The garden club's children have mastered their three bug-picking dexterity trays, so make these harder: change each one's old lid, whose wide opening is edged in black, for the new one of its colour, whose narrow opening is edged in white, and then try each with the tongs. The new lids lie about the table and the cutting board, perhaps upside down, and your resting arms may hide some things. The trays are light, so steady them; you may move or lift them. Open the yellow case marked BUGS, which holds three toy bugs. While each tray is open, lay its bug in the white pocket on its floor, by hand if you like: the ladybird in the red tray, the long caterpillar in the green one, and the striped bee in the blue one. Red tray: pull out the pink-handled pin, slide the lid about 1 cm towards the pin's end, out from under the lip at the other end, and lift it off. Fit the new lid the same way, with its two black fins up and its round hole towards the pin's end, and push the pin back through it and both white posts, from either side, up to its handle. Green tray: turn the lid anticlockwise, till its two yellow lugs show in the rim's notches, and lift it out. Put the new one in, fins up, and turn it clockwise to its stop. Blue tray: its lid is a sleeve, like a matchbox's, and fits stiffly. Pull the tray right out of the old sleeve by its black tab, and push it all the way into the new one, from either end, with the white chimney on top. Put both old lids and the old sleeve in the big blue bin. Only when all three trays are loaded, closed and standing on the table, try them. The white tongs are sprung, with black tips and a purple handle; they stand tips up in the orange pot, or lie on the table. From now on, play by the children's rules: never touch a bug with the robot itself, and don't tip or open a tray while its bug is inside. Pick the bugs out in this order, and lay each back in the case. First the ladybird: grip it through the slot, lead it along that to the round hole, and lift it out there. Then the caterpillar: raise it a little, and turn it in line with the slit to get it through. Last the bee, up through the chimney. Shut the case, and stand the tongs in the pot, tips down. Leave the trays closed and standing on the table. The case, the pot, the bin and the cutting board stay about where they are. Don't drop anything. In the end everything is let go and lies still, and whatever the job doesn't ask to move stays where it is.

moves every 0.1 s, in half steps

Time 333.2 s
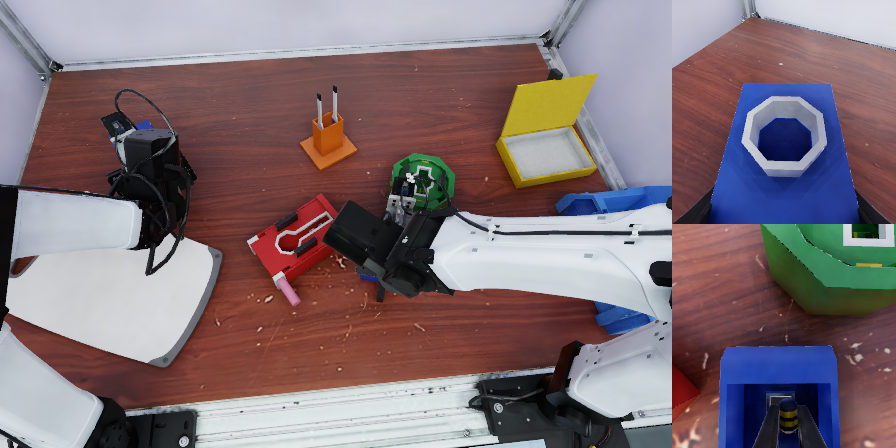C564 R522652312507586550599501484011 L416645350452550572583499556071

R491506505
R494504503
R494504503
R494504503
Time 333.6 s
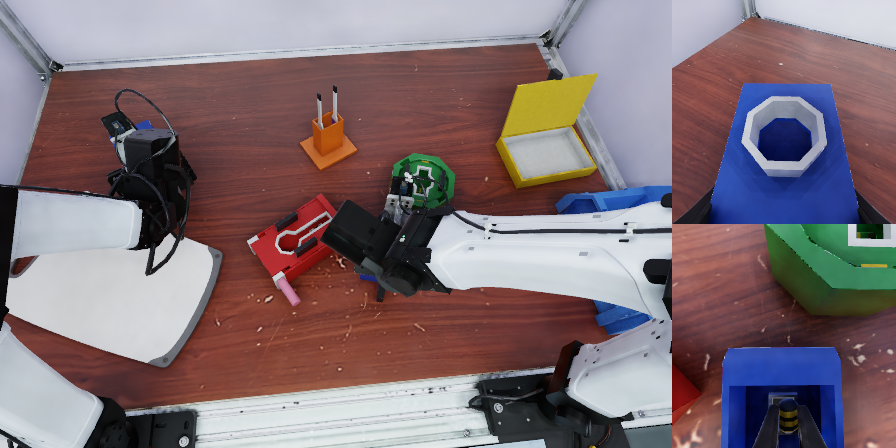C564 R522652312508586550599501484011 L416645350452550572583499556071

R496504502
R498504500
R500504498
R502504498
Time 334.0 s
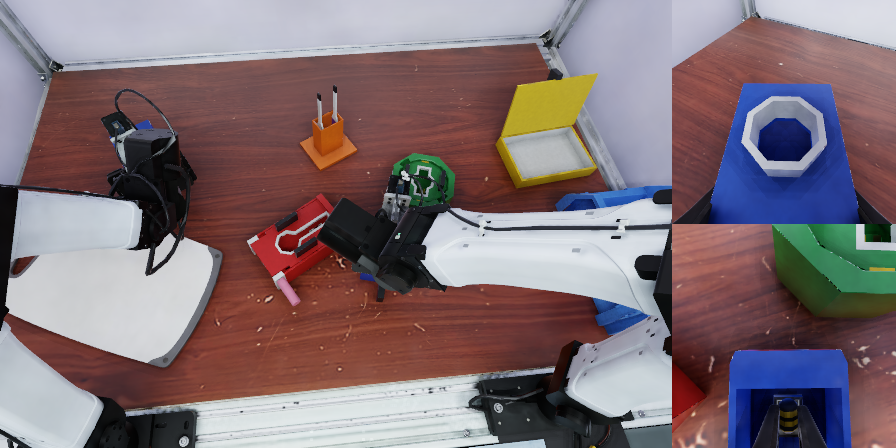C564 R521652313508586550599500484011 L416645350452550572583499556071

R502504498
R502504498
R502504498
R500504498
R500504496
R500504496
R500504498
R500502498
R500500500
R498500498498498500509
R498500498498498500509
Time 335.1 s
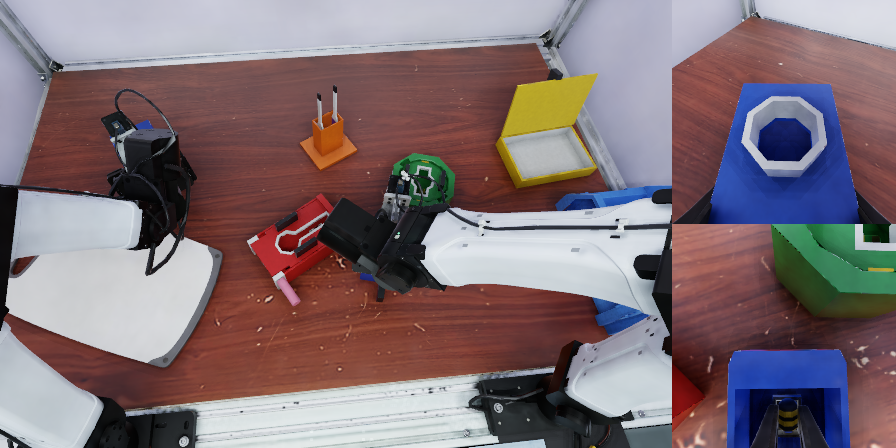C564 R521652313509586550599499484016 L416645350453550572583499556071

R498500498500498500506
R494500499
R494500499
R494500499
R494500499
R494500499
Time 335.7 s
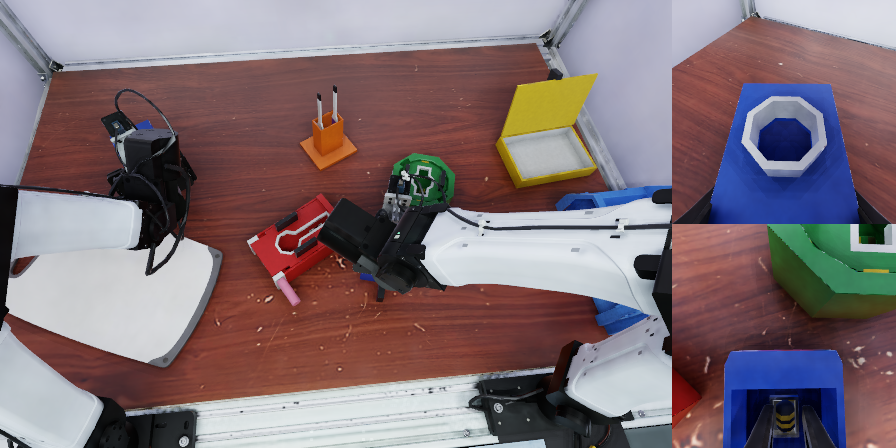C564 R522652313509586550599499484019 L416645350453550572583499556071

R494500499
hold
hold
hold
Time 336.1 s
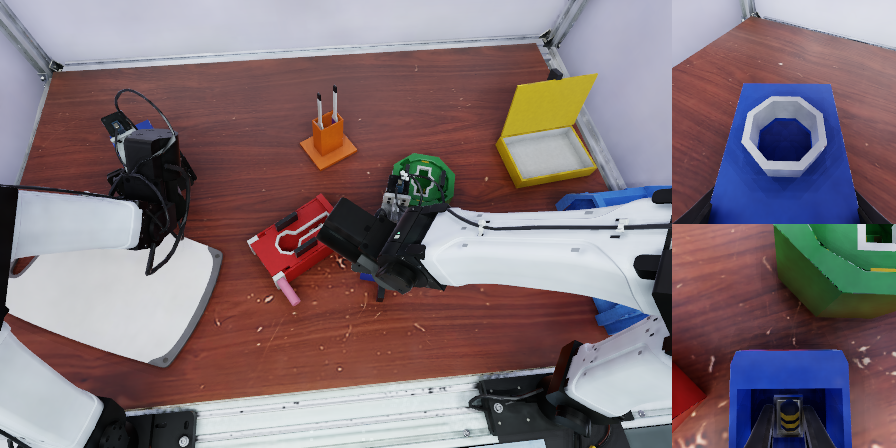C564 R521652313508586550599500484019 L416645350453550572583499556071

hold
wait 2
R502488500502502504500
R502476500503502508500
R502464500507500511500
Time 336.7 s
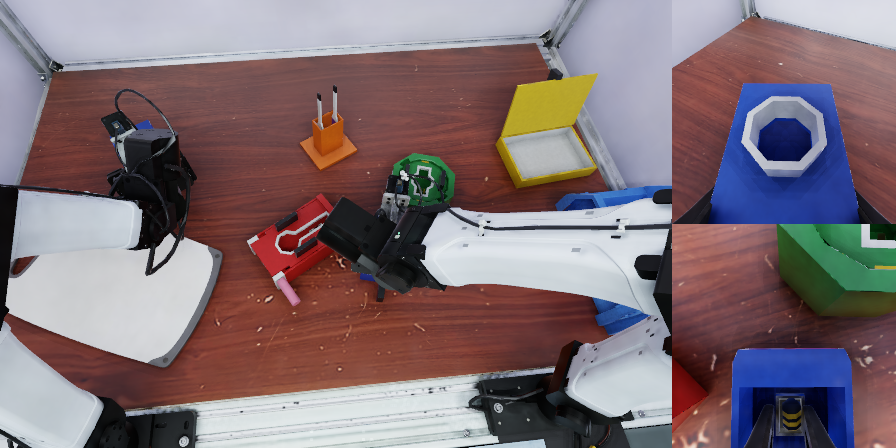C564 R520652313507587549599501484019 L416645350453550572583499556071

R502452500511502515500
R504430502516502520500
R504416504520502524500
R502422498516504522500
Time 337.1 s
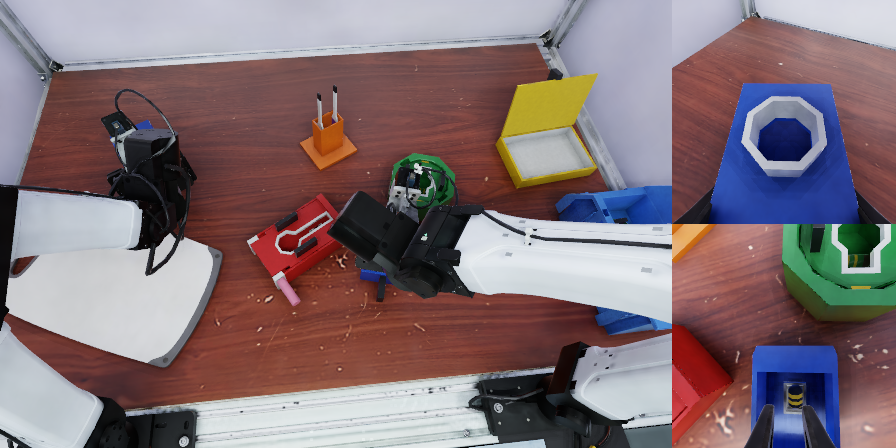C564 R520643312497584554598513485019 L416645350453550572583499556071

R501436494513504515500
R497458468509506507500
R497468445508508503500
R496472421514510503509
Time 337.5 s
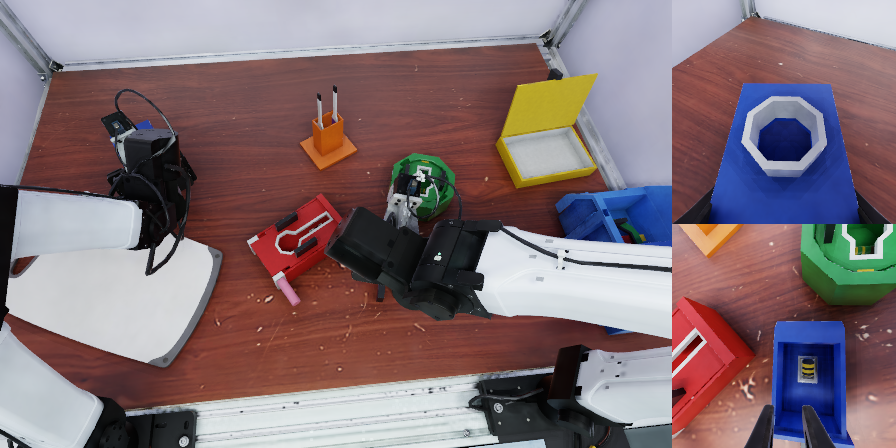C564 R516639305492583555598517489021 L416645350453550572583499556071

R502474414519516508509
R513484427523518508507
R526494444523522508500
R532502477523522508500
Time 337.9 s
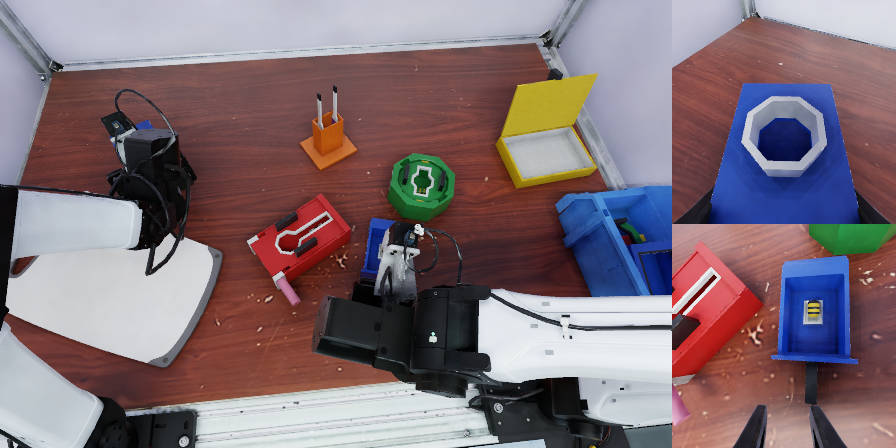C564 R514640289489580558597521490029 L416645350453550572583499556071

R528506499521520508500
R523500514519516508500
R514490517518512506500
R508484517516508506500
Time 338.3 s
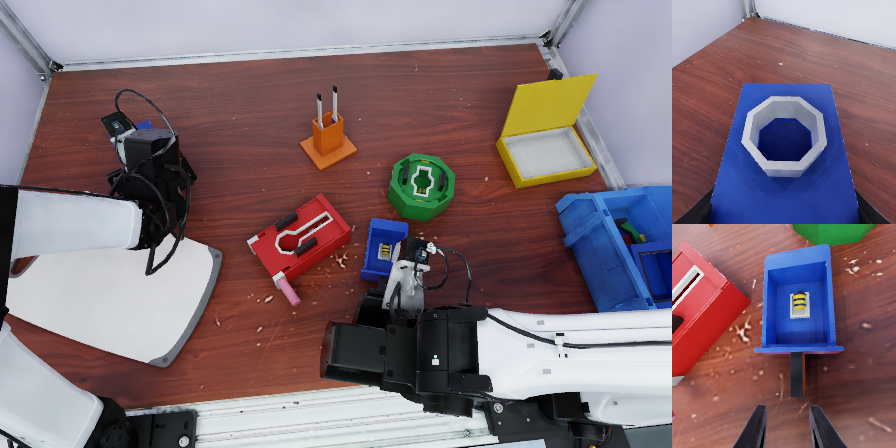C564 R516642288490578562596524486029 L416645350453550572583499556071

R508482517514508503500
R512484517512506501500
R513484515512506499500
R513486513510506499500
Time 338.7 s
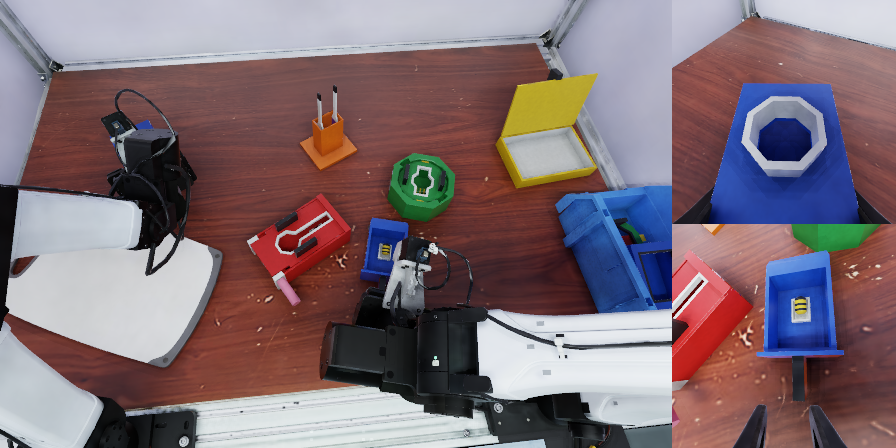C564 R516642289490576564596525485029 L416645350453550572583499556071

R509488511508504501500
R505490507
R506494503
R502498500
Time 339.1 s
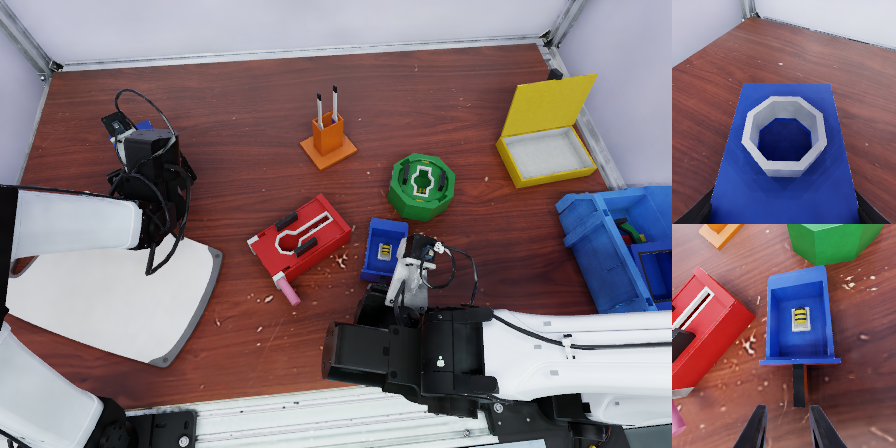C564 R516640290490574567595527485029 L416645350453550572583499556071

hold
hold
hold
hold
R505532515498500480500
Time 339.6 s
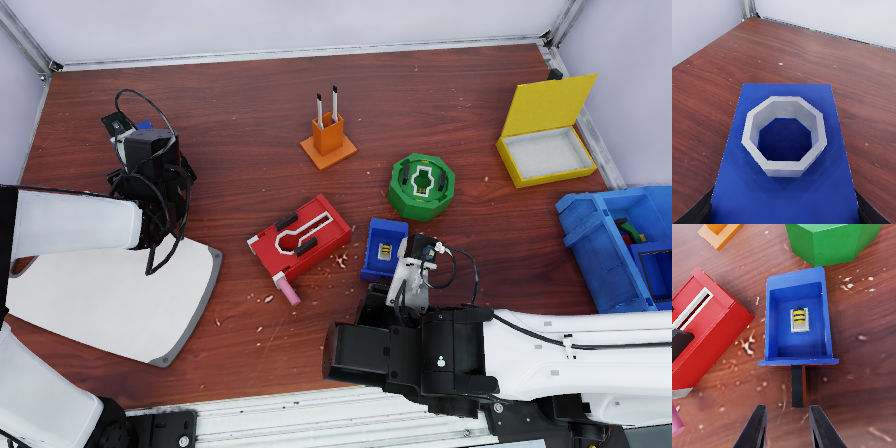C564 R517640290491574567595526485029 L416645350453550572583499556071

R511560527496502461500
R509572531495502453500
R501562530494498457500
R490528517496496478500
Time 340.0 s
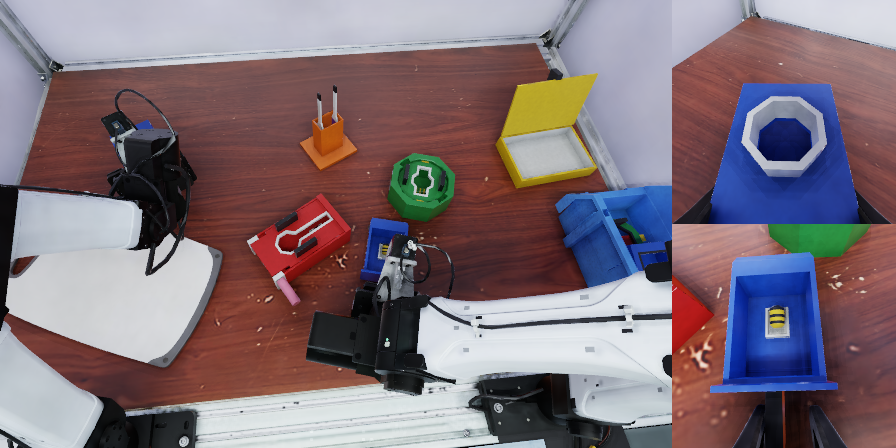C564 R520651294509576565598504482029 L416645350453550572583499556071

R489510509497496488500
R490498503498496496500
R492498503
R494500503
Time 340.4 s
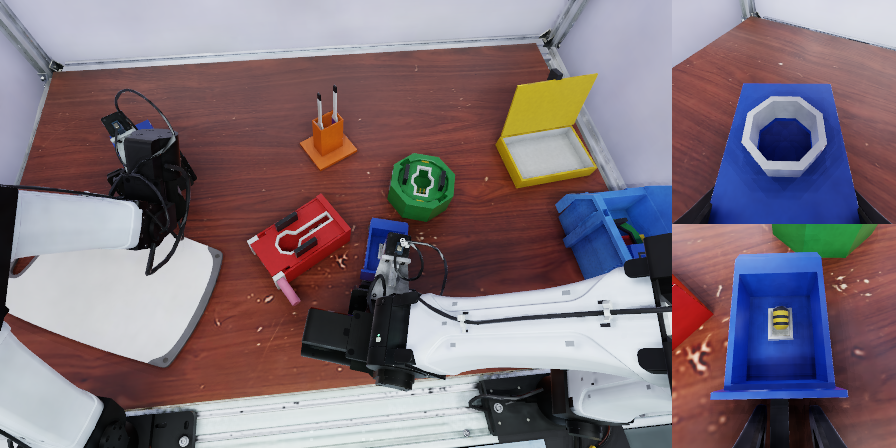C564 R519652295510576564599501483029 L416645350453550572583499556071

R494500501
R494502501
R496502500
hold
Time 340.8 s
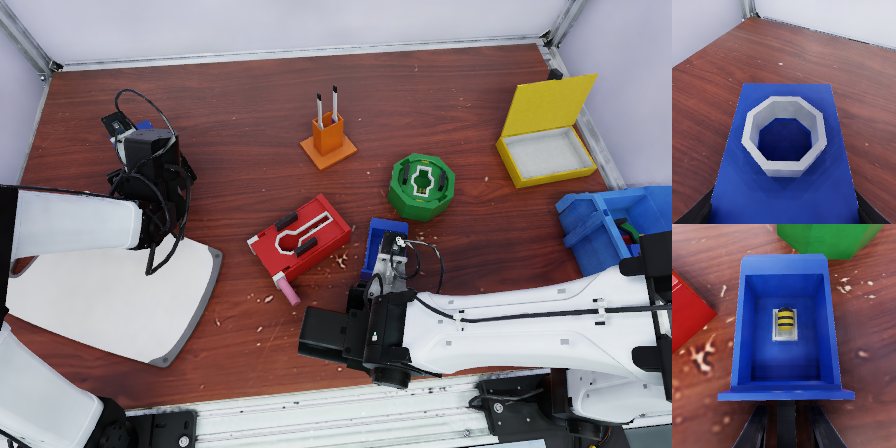C564 R518652295510576564599500484029 L416645350453550572583499556071

hold
hold
R500502500500500500477
R500502500500500500477
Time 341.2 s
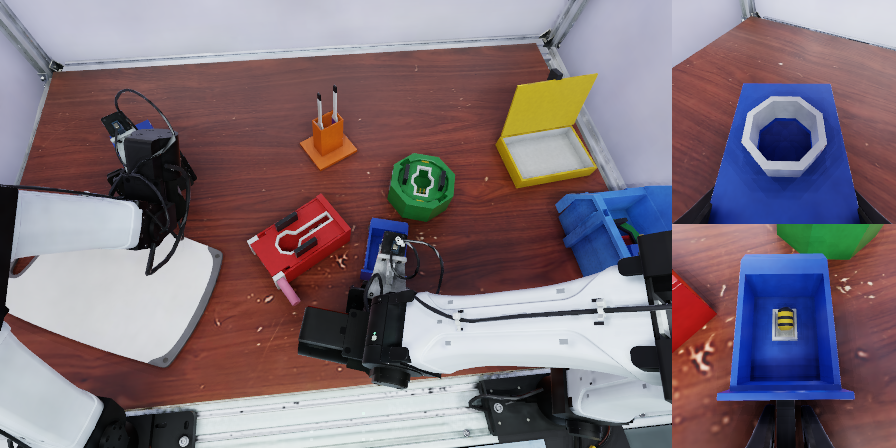C564 R518652295510576564599500484013 L416645350453550572583499556071

R500502500500500500489
hold
hold
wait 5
R500472500 L510492521494508501490
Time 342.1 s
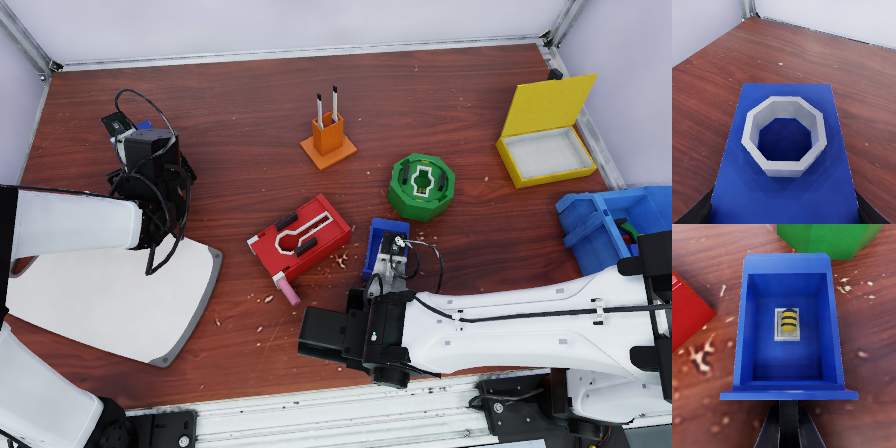C564 R518652295511576564599500484010 L416645350453551572583499555071

R500444500 L520482544490516503490
R502408504500492500491 L540476560480536504490
R503378506500482504491 L558472564473550505490
R511380511500468502491 L582480544463572506490
